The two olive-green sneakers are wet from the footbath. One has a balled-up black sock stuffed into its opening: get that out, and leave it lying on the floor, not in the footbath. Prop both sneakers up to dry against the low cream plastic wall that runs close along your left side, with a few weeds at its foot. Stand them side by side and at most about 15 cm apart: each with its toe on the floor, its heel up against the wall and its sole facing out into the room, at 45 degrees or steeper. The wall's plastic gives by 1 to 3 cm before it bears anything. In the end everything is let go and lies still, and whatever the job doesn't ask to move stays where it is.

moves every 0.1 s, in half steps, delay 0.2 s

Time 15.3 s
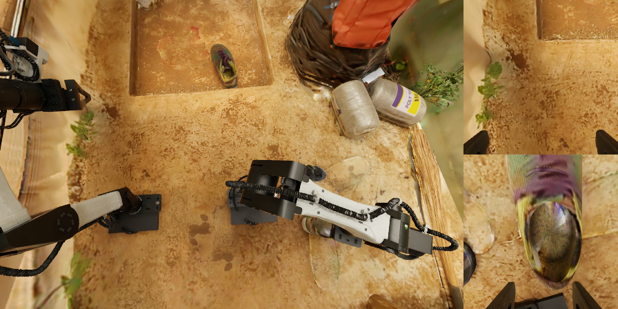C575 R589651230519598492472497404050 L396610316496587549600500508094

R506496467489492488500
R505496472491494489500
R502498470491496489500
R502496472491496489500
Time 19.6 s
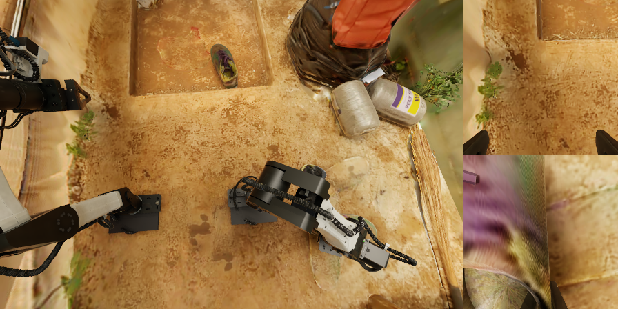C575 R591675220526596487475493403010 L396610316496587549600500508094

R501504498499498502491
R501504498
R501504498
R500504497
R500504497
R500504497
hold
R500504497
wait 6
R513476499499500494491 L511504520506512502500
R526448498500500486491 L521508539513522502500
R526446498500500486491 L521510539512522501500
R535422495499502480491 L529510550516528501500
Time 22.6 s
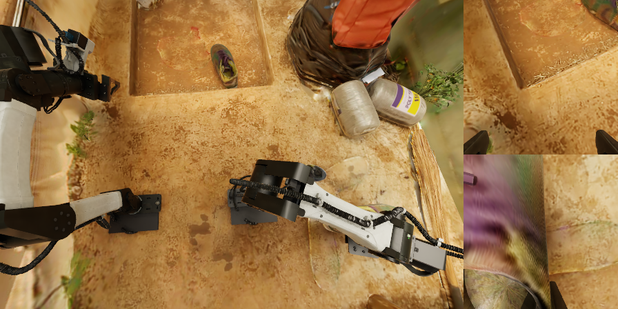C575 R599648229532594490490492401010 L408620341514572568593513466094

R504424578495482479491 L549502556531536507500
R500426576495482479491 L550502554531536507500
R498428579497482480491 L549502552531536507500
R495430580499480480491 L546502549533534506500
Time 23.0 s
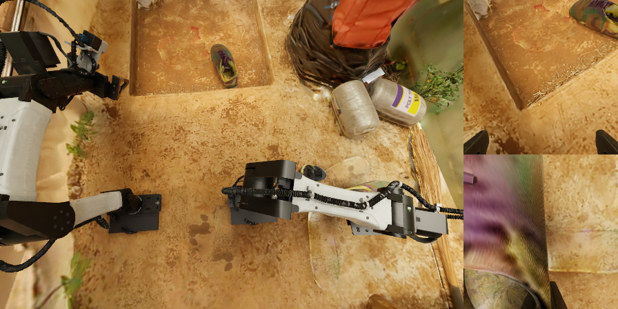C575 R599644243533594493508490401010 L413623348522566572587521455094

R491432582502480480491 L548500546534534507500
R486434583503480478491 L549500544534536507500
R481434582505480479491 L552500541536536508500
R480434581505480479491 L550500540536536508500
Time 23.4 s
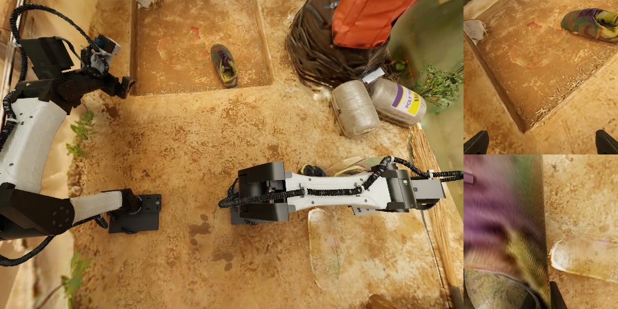C575 R597641258533594498526489404010 L418626353529558576579530447094

R478436580508480479491 L551500536536534508500
R475438578509478480491 L550498533538534509500
R473440574509480480491 L550496530536534508500
R468440573511480481491 L550496526538534509500
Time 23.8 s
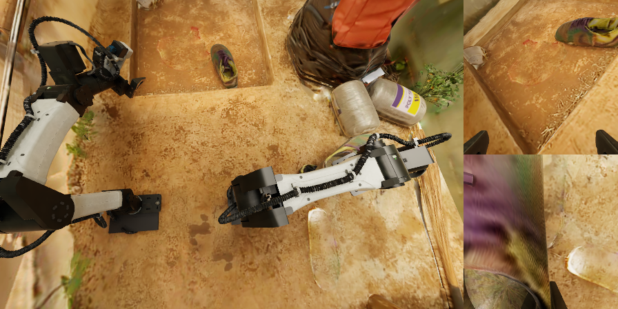C575 R593639272533594504544489411010 L423629358536550579570541442094

R466440576511478481491 L552496524538534509500
R465442571514480480491 L551500518538534509500
R462442568515480482491 L550500516538534509500
R459444569517480483491 L550500513539534510500
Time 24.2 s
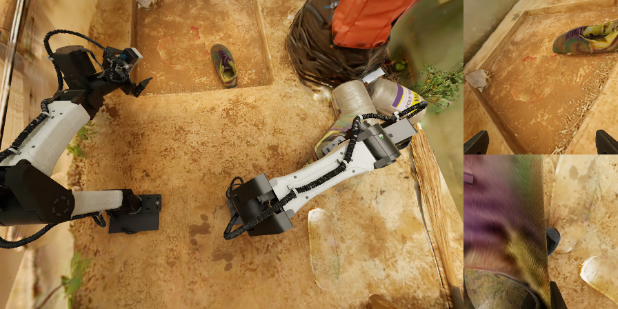C575 R587638285531595510560488421010 L428631362544541580560552439094

R460444564516480484491 L549496510538532509500
R456446567516480484491 L550496508539532510500
R454448565518478485491 L551498504540532509500
R456452562516480487491 L548500502538530509500
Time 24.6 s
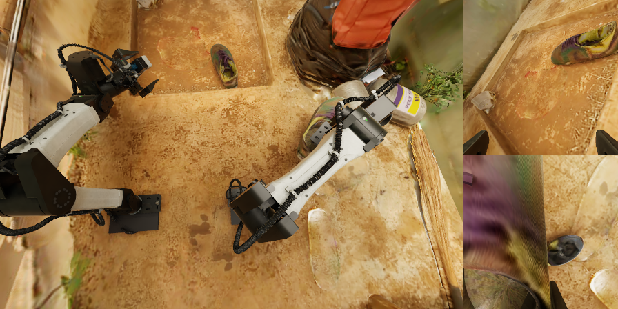C575 R579636296529594515573488433010 L433634364552533579550564441094

R454456563517480490491 L547502496538530509500
R451456563517480490491 L548498495539530510500
R452460564517480490491 L545498492539530510500
R449464562517480493491 L547500489539530510500
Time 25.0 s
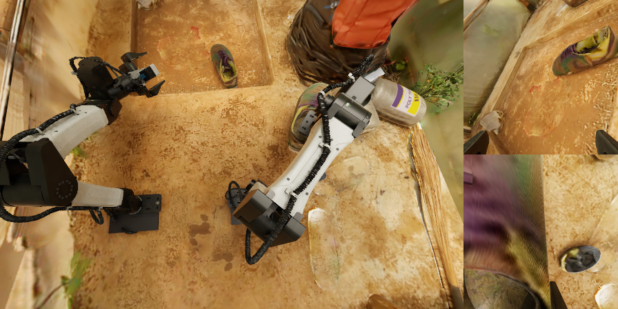C575 R569635306526594521584488448010 L438636364559524577540574446094

R446466563516480494491 L546502486541530512500
R449466562517480493491 L546504483539528510500
R444466559516480494491 L545504481539528510500
R438468554516478494491 L545504478542528510500
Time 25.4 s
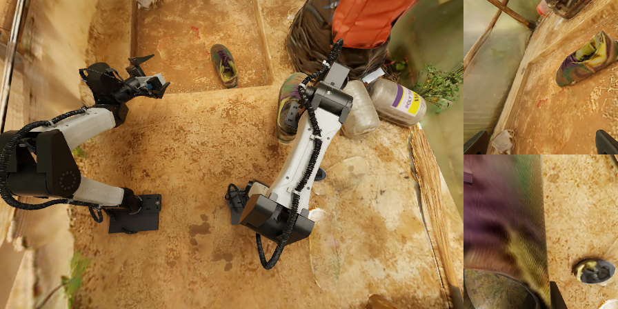C575 R559636314522594525593488464010 L443638364566516573530584454094

R442468552516480494491 L541504477539526510500
R437468548518480495491 L541506473539526510500
R434470549518480495491 L542506471542528510500
R438470547518480495491 L541506470539526510500
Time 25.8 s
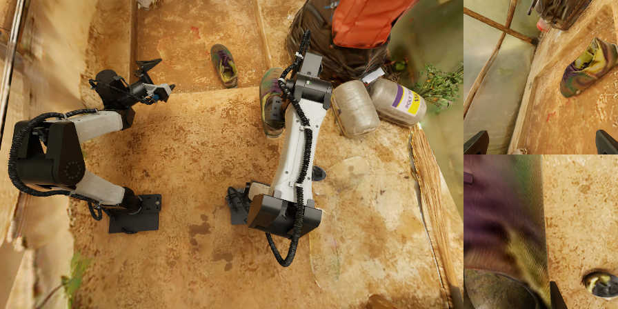C575 R547637320517595526598488482010 L448640362573509568522591465094

R434468549520480497491 L541510465539526510500
R432468552522480496491 L541510463539526510500
R430466554524480497491 L539512462538524509500
R426466550526478498491 L538514460538524509500
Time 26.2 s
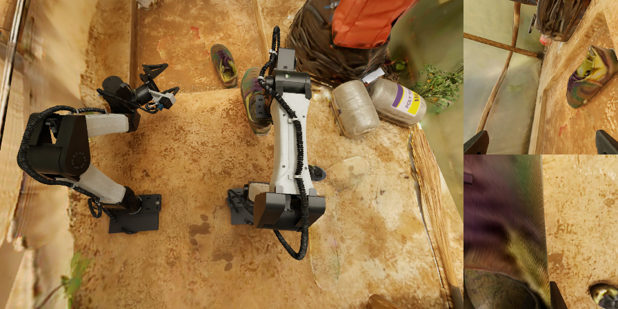C575 R535639324513596526599486501010 L453642360579501562514597479094

R422466548523476499491 L536514459538524509500
R425466545523478499491 L535514461538522509500
R421468542523476499491 L530514460534520507500
R425468538524476500491 L526512462530518506500
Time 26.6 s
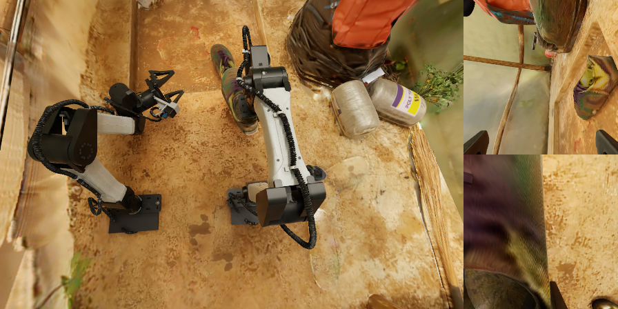C575 R522640327510596527597485519010 L457645356584496554509599494094

R431468535523478502491 L524510466525516506500
R450464533522486503491 L520508472518512505500
R458464532522488503491 L511502484510508502500
R461462531522490503491 L503500492503502500500
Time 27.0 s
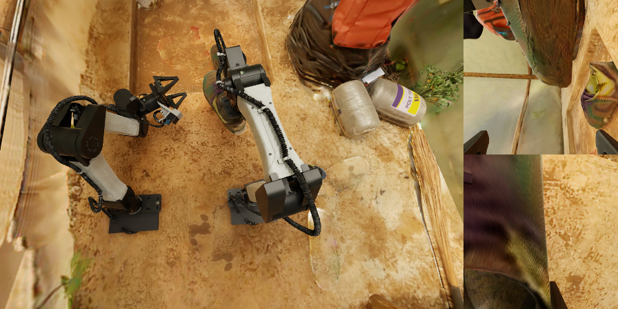C575 R511642328507596528593483534010 L460645353587491548506600506094

R460462528522490503491 L498498499
R463462528522490503491 L496498502498500499500
R470462528524494504491 L497496505497498498500
R481464523520498507491 L498496503
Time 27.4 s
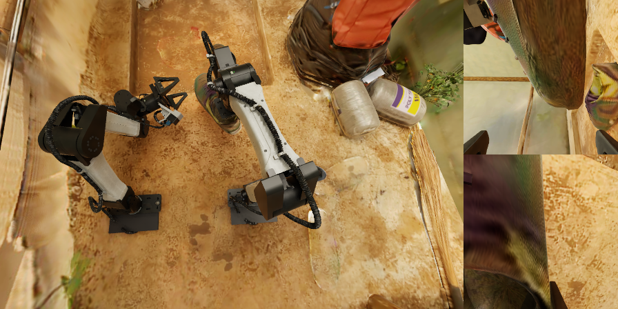C575 R506643328506596528589482541010 L460645353587491548506599508094

R489464519519504508491 L498496503
R494468513515506510491
R495470507512508511491
R495470507512508511491
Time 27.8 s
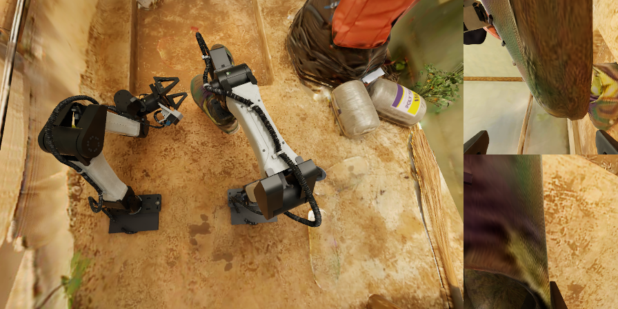C575 R505643329506596529588482544010 L460645353587491548506600508094

R493470507513506509491
R493470507513506509491
R493470507513506509491
R494470508512508511491
R494470508512508511491
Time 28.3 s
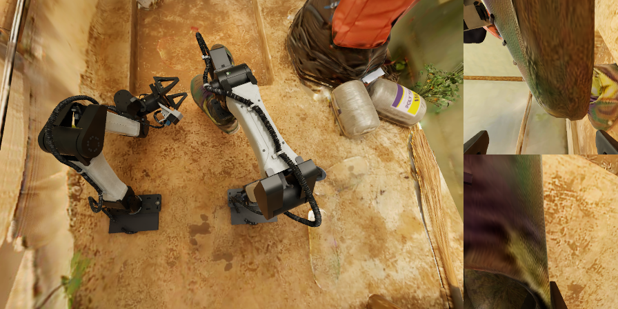C575 R505643329506596529588482544010 L460645353587491548507600506094

R494470508513508509491
R493470507513506509491
R493470507513506509491
R494470508512508511491
R494470508512508511491
R493470507513506509491
R493470507513506509491
R493470507513506509491 L506512499493496495500
R494470508513508509491 L512524496486492492500
R494470508512508511491 L526540498477486491500
R495470507512508511491 L537556499470484491500
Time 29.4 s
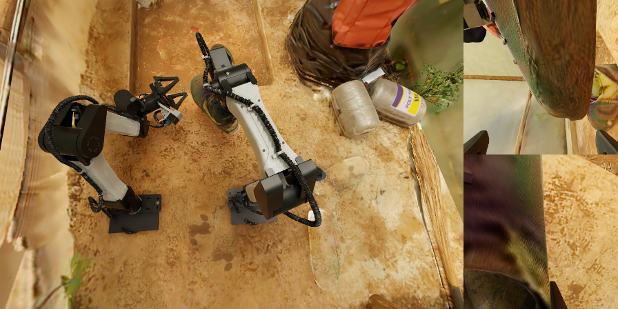C575 R505643329506596529588482544010 L460645353587491549508600505094

R494470508512508511491 L553556505472486495500
R493470507513506509491 L556552517475488497500
R493470507513506509491 L538550519478490499500
R490470508514506512491 L544532514487492501500
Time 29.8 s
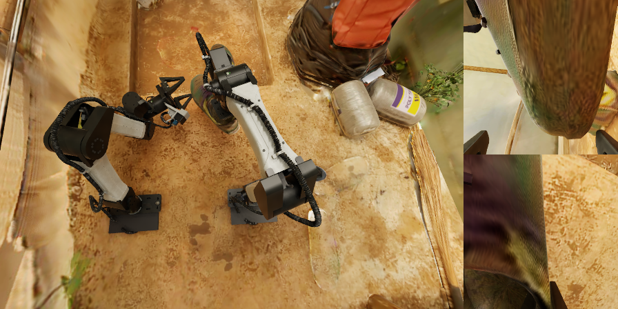C575 R505643328507595529588481543010 L467647353584491554512599497094

R490470508514506512491 L548514504496494502500
R490470508514506512491 L544508497498494503500
R490470508514506512491 L531506490502496504500
R491470509514506512491 L517504490504494505500
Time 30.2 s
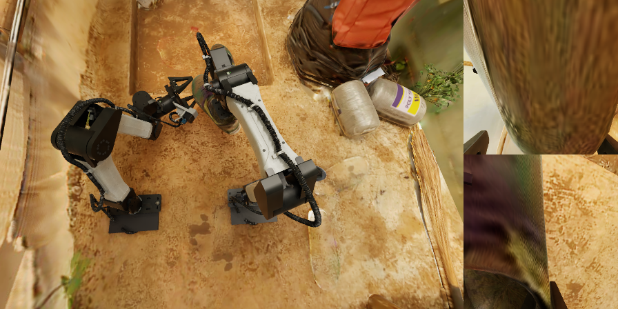C575 R505643328507596529588481543010 L474648354584493555512599493094

R491470509514506512491 L511498488505494503500
R491470509515506510491 L513496482505496503500
R491470509515506510491 L509494480506500502500
R491470509515506510491 L503494482507502500500
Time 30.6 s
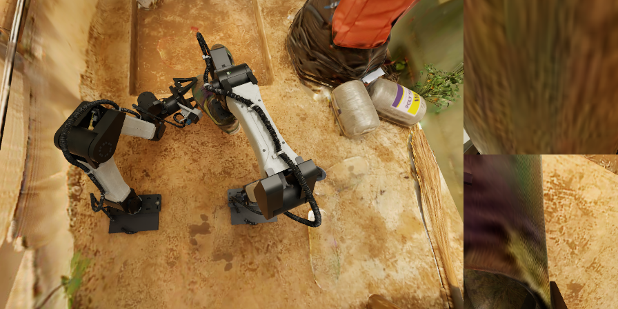C575 R505643328506596529588481543010 L476648354583494556511599494094

R491470509515506510491 L500500486506502502460
R491470509515506510491 L501500484506502502460
R491470509514506512491 L503496485507502500460
R491470509515506510491 L504498483507502500460
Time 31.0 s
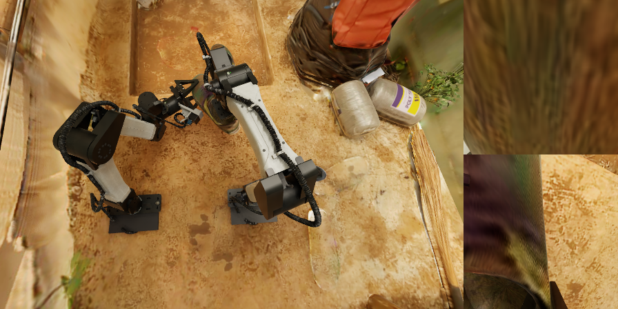C575 R505643329506596529589481543010 L476647354582494556511599494069

R491470509515506510491 L506498485507502500460
R491470509515506510491 L504498483507502500460
R491470509515506510491 L504498483507502500490
R491470509515506510491 L503498485507502500490
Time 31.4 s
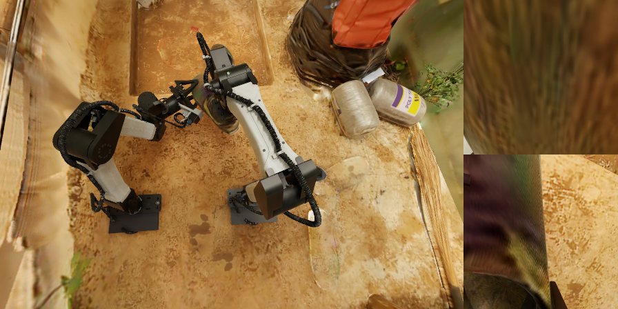C575 R505643329506596529589481543010 L476647354582494556511599494069

R491470509515506510491 L504498483507502500490
R493470507513506509491 L504498483507502500490
R493470507513504509491 L504498483507502500490
R491472509513504509491 L504500483506502502490
R491474509511504508491 L506502485
R491474509511504508491 L502502487
R493474510511504508491 L502502487
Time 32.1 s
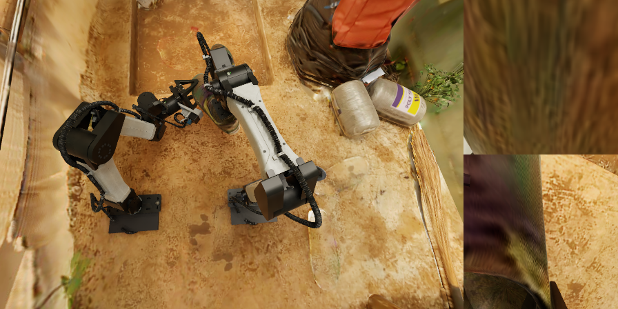C575 R505642328506595529589481542010 L476647354582493556512599495069

R493474510511504508491 L502502487
R493474510511504508491 L502502487
R491474509511504508491 L502502487
R493474510511504508491 L502502487
R493476510511504508491 L501502488
R495476511511504508491 L504504491
R494476513511504508491 L506502492
R494476513511504508491 L505502493
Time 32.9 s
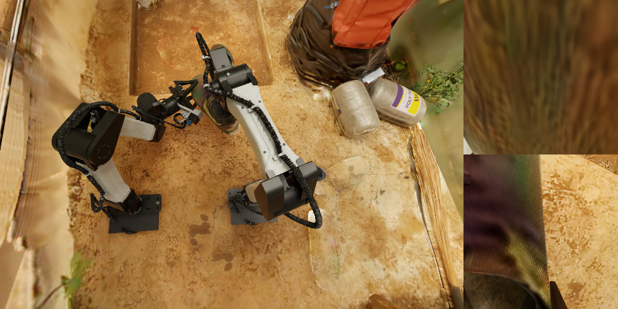C575 R505642328506595529589481543010 L475647353582493557512599495069

R494476513511504508491 L505504493
R494476513511504508491 L505504493
R494476513511504508491 L506504492
R492478511511504508491 L505504493
R492478511511504508491 L505506493
R492482511509504509491 L505510493
R492484511509504509491 L505512493
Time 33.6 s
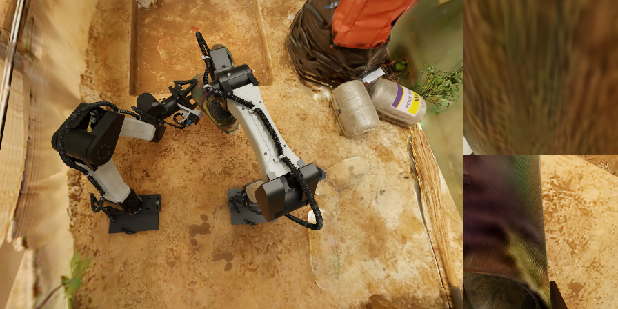C575 R505641328506595531589481542010 L475645353582491557513599497069

R492486511509504509491 L505514493
R492486511509504509491 L505514493
R491486513507504507491 L505514493
R491486513507504507491 L505516493
R491486513507504507491 L505516493
R491486513507504507491 L505516493
R491486513507504507491 L505516493
R492486511507504507491 L505516493
R492486511507504507491 L503514495
R490478508507504507539 L505510496
R489470505505504506539 L505506496
R502476487495502497526 L506498499
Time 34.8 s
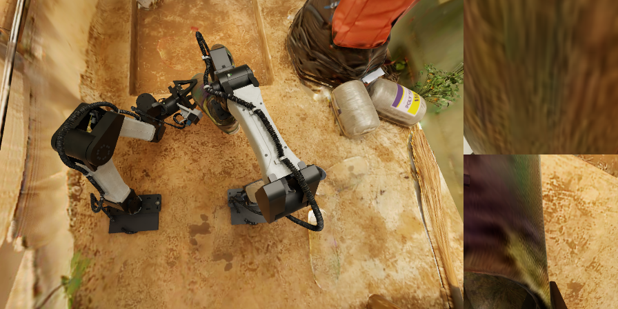C575 R504640328504595532590482541021 L475646352582491557512599498069

R520512461475498480500 L509480501
R535536429454496468500 L505466506500502493490
R544540406441492459500 L501460508501502491490
R543526408441490459500 L501452508502502490490
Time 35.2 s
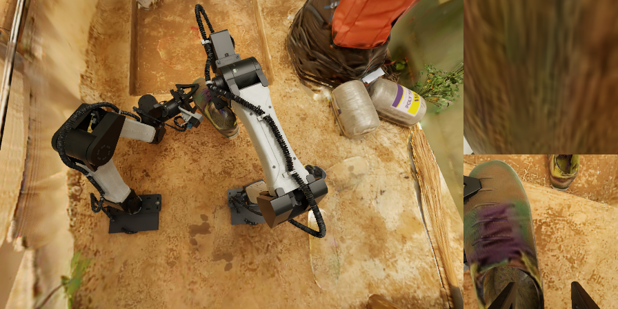C575 R502626332497589545593487533048 L476650351583497556506600495069

R543518415442490457500 L501446508505502489490
R536518435452490461500 L480444528503498482490
R529520452459490464500 L461444546501494478490
R532542454458490466500 L442444562498488474490
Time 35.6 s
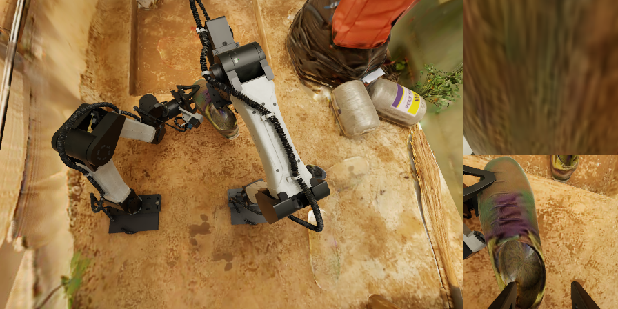C575 R501616327498591540593487534048 L476652351583499556505600493069

R532562454456488465500 L423446578496484471490
R534576451454486465500 L424450581496484471490
R533576457455486466500 L425450575497484469490
R532576459457486467500 L428446571500484468490
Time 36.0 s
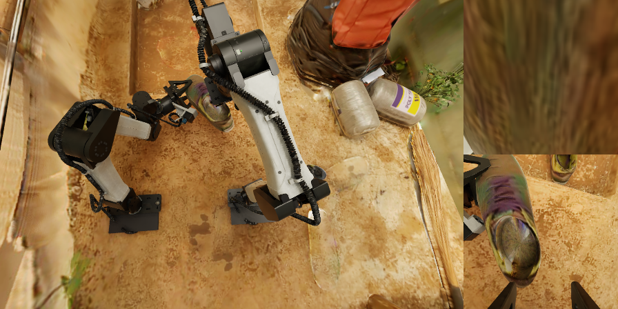C575 R501612325497591540593488534048 L466652359578498563511599489069

R530574460457486467500 L425440572503484468490
R530574460457486467500 L441438559505488472490
R530574460457486467500 L435434557506486470490
R529574462457486467500 L431430559506484467490
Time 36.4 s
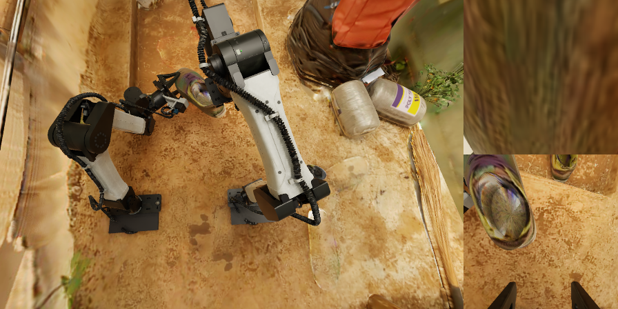C575 R502613325498592540593487534048 L455652367572496570519597486069

R528574461457486467500 L418428567505480465490
R528574461459486468500 L426430560506482467490
R529574462459486468500 L423426558507480466490
R528574464459486468500 L420424559508480464490
